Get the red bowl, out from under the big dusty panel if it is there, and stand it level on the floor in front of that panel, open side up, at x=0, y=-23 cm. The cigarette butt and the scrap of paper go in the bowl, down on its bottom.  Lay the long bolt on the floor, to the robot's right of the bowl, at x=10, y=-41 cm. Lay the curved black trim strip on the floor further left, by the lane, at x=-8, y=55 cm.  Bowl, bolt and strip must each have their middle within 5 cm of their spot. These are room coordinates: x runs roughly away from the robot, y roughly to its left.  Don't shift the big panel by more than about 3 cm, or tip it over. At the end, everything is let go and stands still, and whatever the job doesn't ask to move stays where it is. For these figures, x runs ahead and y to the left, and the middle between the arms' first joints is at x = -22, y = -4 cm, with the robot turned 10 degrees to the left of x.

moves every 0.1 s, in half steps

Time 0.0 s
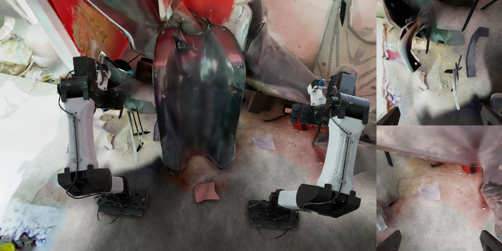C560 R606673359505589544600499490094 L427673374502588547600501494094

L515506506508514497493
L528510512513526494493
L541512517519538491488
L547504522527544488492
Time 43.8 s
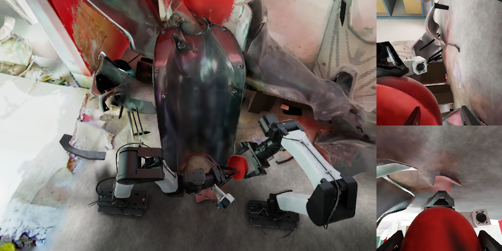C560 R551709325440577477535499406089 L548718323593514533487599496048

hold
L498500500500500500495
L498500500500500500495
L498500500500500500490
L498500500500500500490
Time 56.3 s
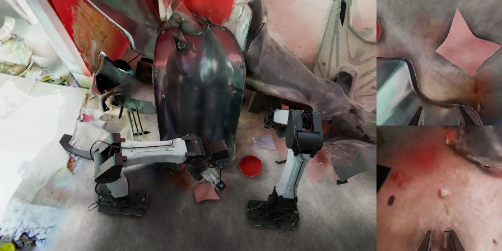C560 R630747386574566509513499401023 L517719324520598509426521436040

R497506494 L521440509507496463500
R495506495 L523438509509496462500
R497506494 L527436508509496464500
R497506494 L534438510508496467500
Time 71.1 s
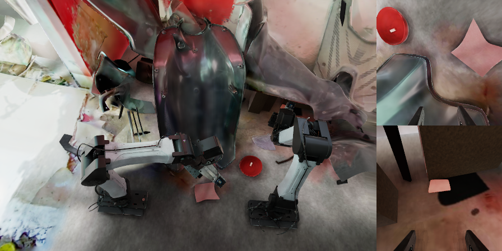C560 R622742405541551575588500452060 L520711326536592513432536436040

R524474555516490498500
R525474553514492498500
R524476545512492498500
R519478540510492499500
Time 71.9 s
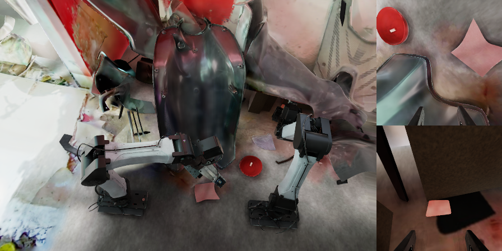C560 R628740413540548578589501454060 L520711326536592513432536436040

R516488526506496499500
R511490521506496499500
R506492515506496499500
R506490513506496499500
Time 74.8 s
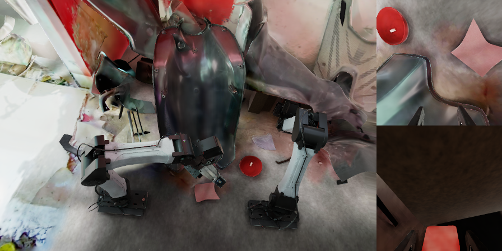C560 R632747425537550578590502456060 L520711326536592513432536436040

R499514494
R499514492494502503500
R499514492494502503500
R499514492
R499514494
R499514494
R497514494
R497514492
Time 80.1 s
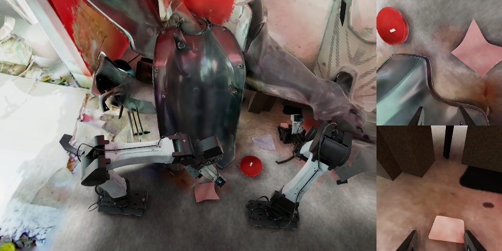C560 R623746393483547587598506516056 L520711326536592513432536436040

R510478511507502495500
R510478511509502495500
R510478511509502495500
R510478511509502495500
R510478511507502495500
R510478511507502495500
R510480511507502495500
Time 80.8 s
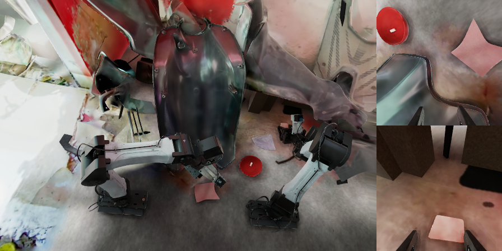C560 R623746393483547587599506516056 L520711326536592513432536436040

R510480511509502495500
R508480511509500495500
R507480509509500495500
R505482509507500495500
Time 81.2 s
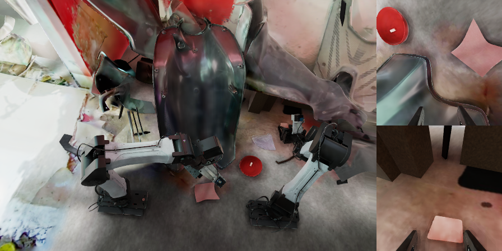C560 R623746393484546587599506515056 L520711326536592513432536436040

R505484509507500495500
R505486507505500495500
R503492504
R500496502
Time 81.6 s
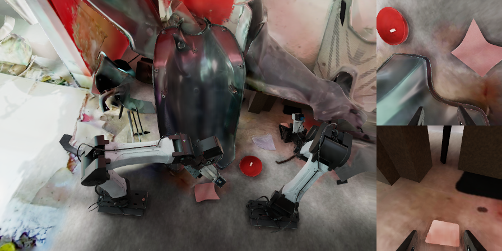C560 R624744394485544588599504515056 L520711326536592513432536436040

hold
hold
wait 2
R489486493500514498500
R482474486502530498500
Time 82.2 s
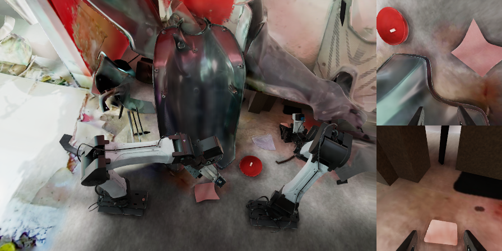C560 R624744394487544589599503513056 L520711326536592513432536436040

R477464481501544496500
R480460487503552496500
R497470492502560498500
R511482494500564500500
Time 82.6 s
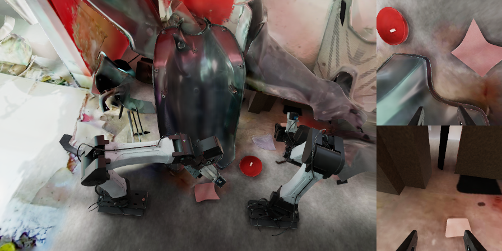C560 R617737391507544590600500492056 L520711326536592513432536436040

R517494494496566503500
R521502491494568503500
R521504489493568505500
R520510485491568505500
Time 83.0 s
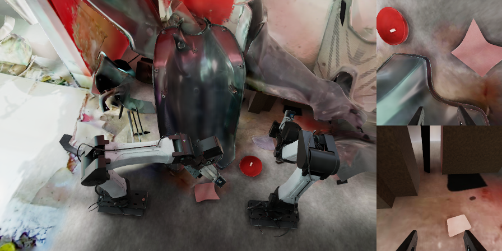C560 R615736392530545584594500466056 L520711326536592513432536436040

R522510487491570505500
R521506489491570505500
R520506487491568505500
R520512483489568508500
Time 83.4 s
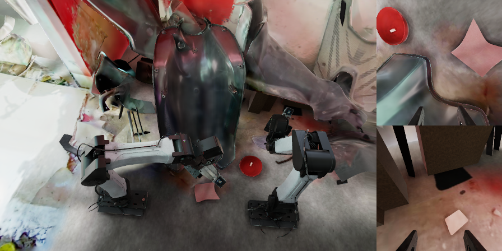C560 R615734393551548572581502441056 L520711326536592513432536436040

R519520479485566510500
R517528478483566512500
R515538474480564515500
R512544468476562517500
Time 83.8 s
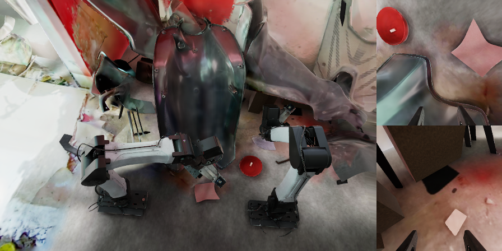C560 R615733395564553555561508421056 L520711326536592513432536436040

R509544464476562517500
R509540462476560517500
R507540461476560515500
R504538457474558516500
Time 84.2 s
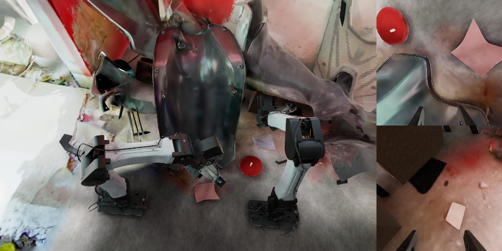C560 R615735397568563538540512409056 L520711326536592513432536436040

R504534455475542507500
R506530451476528501500
R506526451479514497500
R503520465481508494500
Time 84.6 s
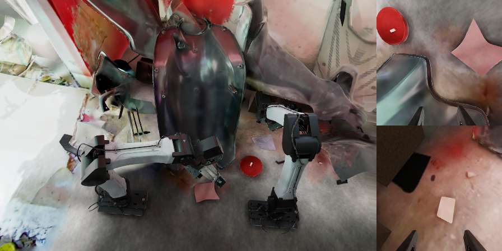C560 R615737394569569524524510403056 L520711326536592513432536436040

R503516475485504494500
R503516479485504492500
R504512483487502494500
R505506489491502495500
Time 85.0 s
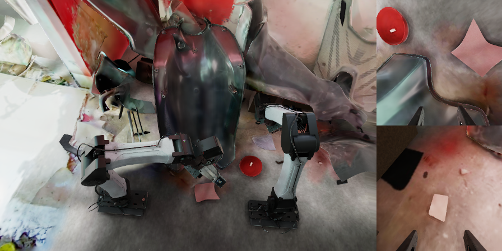C560 R615740391570569519522504403056 L520711326536592513432536436040

R503498496
R502494502
R501496504
R500500502
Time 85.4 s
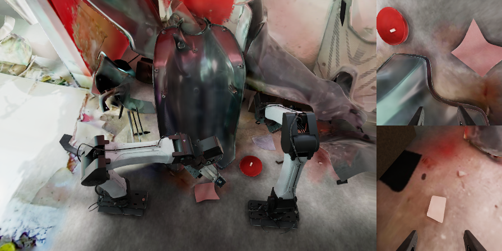C560 R616739391571568518522503402056 L520711326536592513432536436040

hold
hold
R515516504
R525524507
R534532510
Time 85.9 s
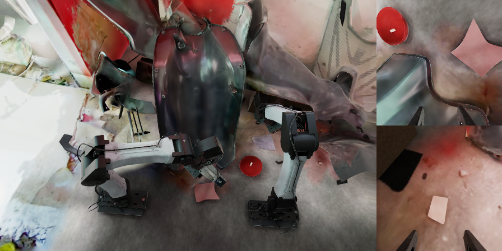C560 R616740392571568518522503402056 L520711326536592513432536436040

R535530507
R531528504
R520526501
R512526500
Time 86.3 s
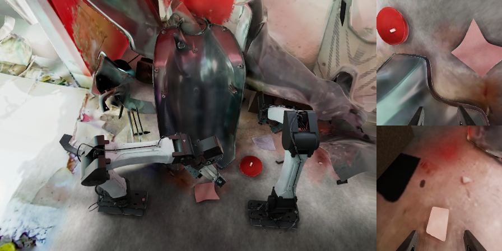C560 R621743393572567518521503402056 L520711326536592513432536436040

R508526501
R508528497
R508530497
R507532495
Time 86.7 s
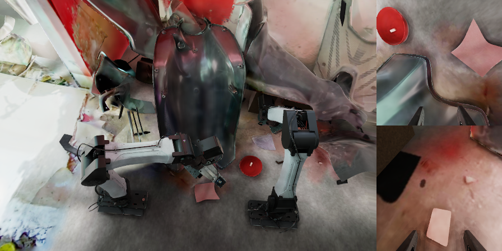C560 R622745394572567518522503402056 L520711326536592513432536436040

R505526495
R503520494
R503516494
R503514494
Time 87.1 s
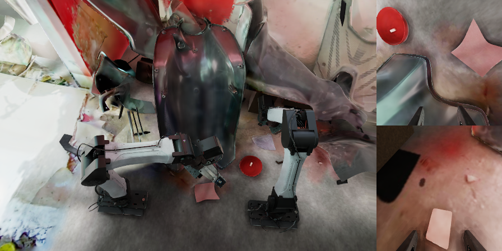C560 R622746394572567518522503402056 L520711326536592513432536436040

R503514494
R503514494
R501512494
R497512496
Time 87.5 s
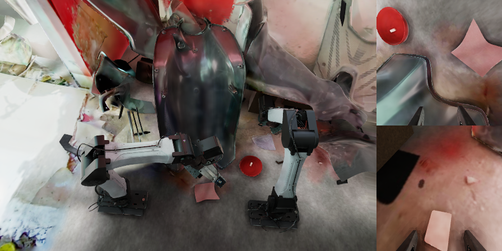C560 R623747394573566518522503403056 L520711326536592513432536436040

R497512494
R495512495
R495512495
R495512495499500506465
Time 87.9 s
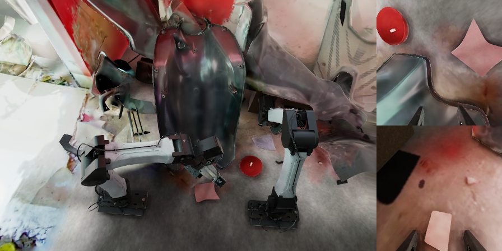C560 R623747394573566518522502403048 L520711326536592513432536436040

R495512495499500506465
R494510497501500506481
R493510495
R493510495499498504495
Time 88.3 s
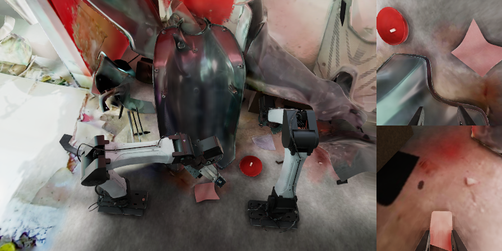C560 R624747394573566519522503403026 L520711326536592513432536436040

R493508495
R493508495497500504506
R493508495497498504500
R493488495497498504500
R493470495497498504500
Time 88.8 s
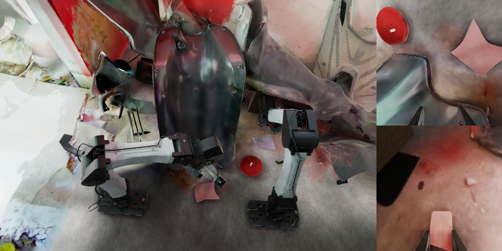C560 R623747394573566519522504403026 L520711326536592513432536436040

R493464495
R496460499
R498460502
R501462506
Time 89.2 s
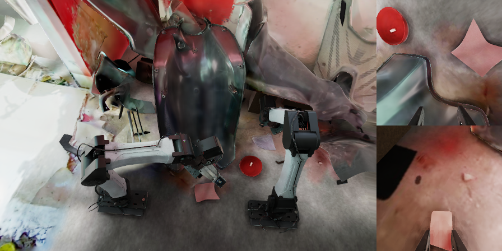C560 R622747392570569518523501403026 L520711326536592513432536436040

R503462508503502496500
R504462512505502495500
R504462512505502495500
R504462512507502495500
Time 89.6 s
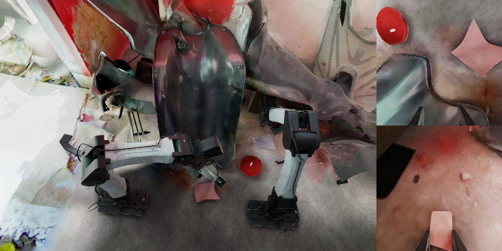C560 R622747392569570516523500403026 L520711326536592513432536436040

R506464511507502495500
R506468515509502495500
R506474513507502495500
R505486507505500495500
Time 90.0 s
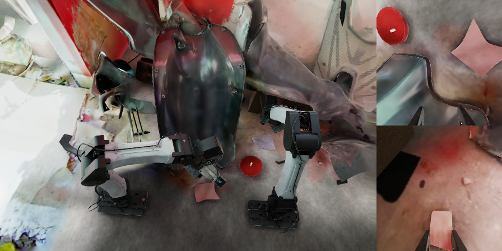C560 R622743393569570518523503403026 L520711326536592513432536436040

R504494501
R506498499
hold
hold
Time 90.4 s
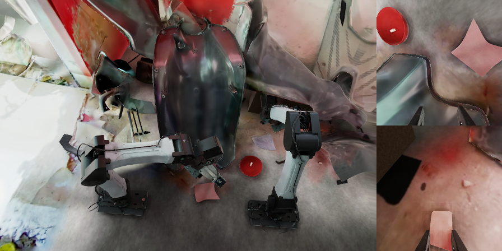C560 R623742394571568519522503403026 L520711326536592513432536436040

hold
R499504496
R499504496
hold
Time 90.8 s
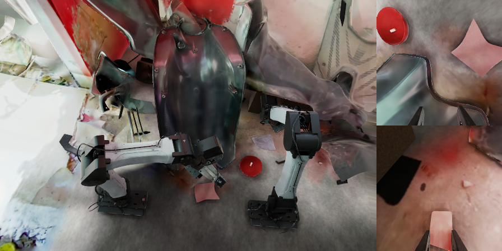C560 R623742393571568519523503403026 L520711326536592513432536436040

hold
hold
R484482470501488490508
R470462443502476482500
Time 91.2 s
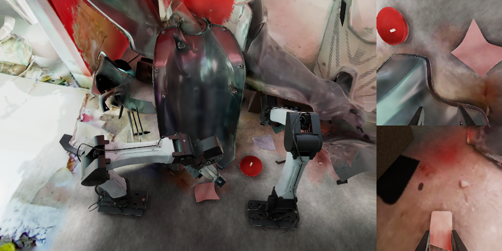C560 R622742390572567520525502403026 L520711326536592513432536436040

R462446428503468475500
R457436449509466477500
R465444466511470478500
R465454464506470483500
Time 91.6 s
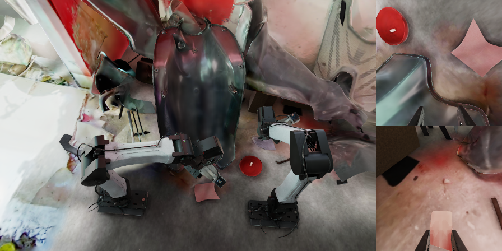C560 R616733378574558534541501409026 L520711326536592513432536436040

R462458457502468486500
R460458455500468488500
R455460453497466492500
R451464452492466497500
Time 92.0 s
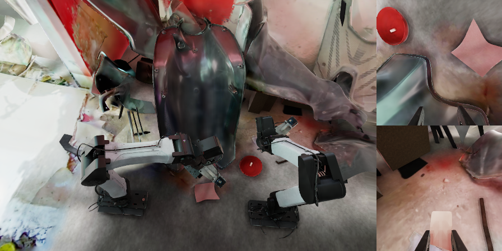C560 R610726370571554546554500416026 L520711326536592513432536436040

R453474454486468500500
R450484446476464505500
R445498439467460510500
R439506434462454515500
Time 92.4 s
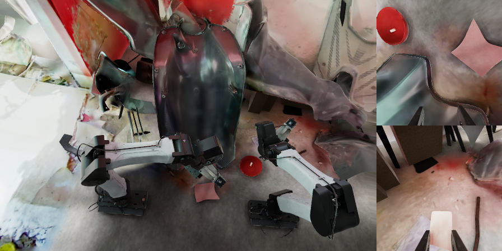C560 R602716362560555558569500428026 L520711326536592513432536436040

R436510432460452515500
R437516434460450515500
R435516438459448513500
R436514442463446513500
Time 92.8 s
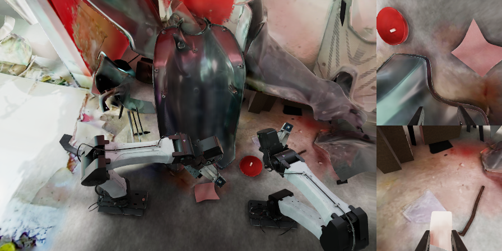C560 R595715353543566562584496446026 L520711326536592513432536436040

R432510446467446510500
R431508449471444510500
R429508451475444509500
R431518453477444509500
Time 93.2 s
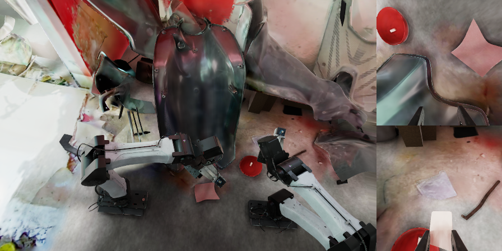C560 R586715346524572565595496470026 L520711326536592513432536436040

R431528455477444507500
R432554459473444506500
R438572460472448504500
R449564468474458505500
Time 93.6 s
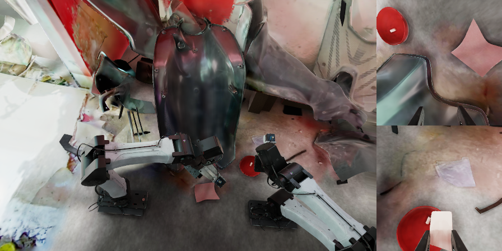C560 R579722340509579561600494494026 L520711326536592513432536436040

R453552480481466509500
R455538492487472512500
R459538495489476511500
R461534497489480511500
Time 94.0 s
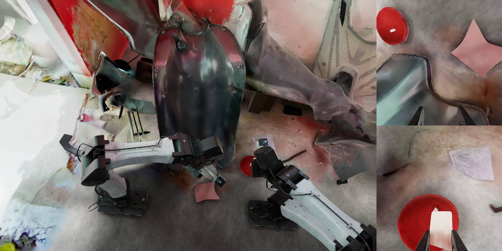C560 R576728337502582557600494505026 L520711326536592513432536436040

R464526499491484511500
R466522501493486509500
R470520500493486509500
R472520500493488509500
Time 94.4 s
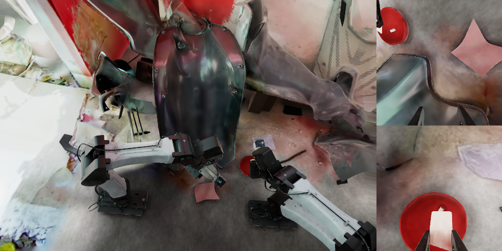C560 R574732337498584555599495511026 L520711326536592513432536436040

R471520498493488509500
R473518497493488509500
R476514499493490509500
R478508499495492509500
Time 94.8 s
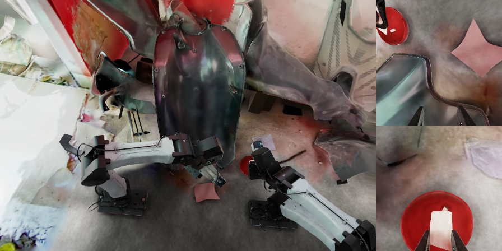C560 R573734337496584554599496514026 L520711326536592513432536436040

R480506499495494509500
R482506498495494509500
R482504498495496507500
R482504498495494507500
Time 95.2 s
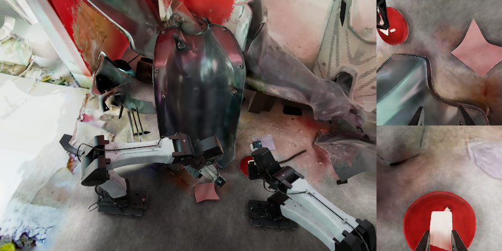C560 R572735337494585553599497515026 L520711326536592513432536436040

R486502500495496507500
R490500501497498506500
R492498501
R496496503
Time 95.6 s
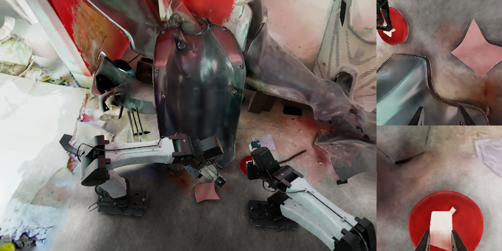C560 R570735337491585551599500517026 L520711326536592513432536436040

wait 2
R500496502
R500496502
R500496502
R500496502
R500496502
R500496502
R500496502
R500496502
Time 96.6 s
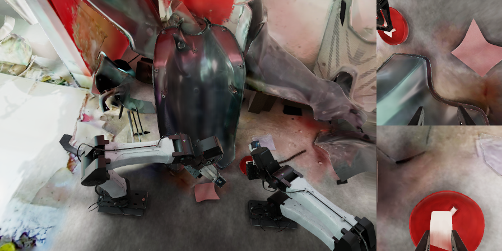C560 R570735337491586551598500517026 L520711326536592513432536436040

hold
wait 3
R502518498
R499536496
R499544496
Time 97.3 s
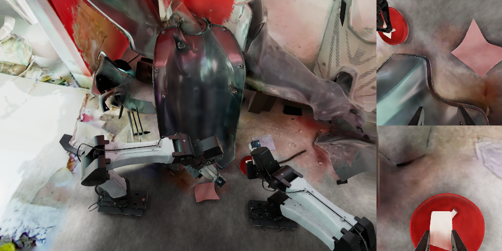C560 R570736337491585552599500517026 L520711326536592513432536436040

R503550494
R501536496
R502522498
R501516496500502500514
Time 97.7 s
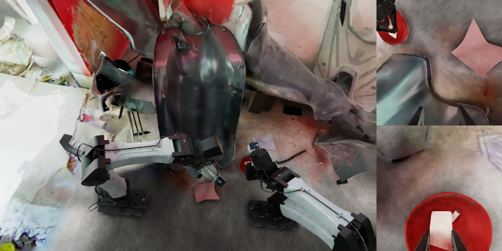C560 R570739337491585552599500517029 L520711326536592513432536436040

R503518494500502498511
R505518491498502498506
R505520491
R505516491
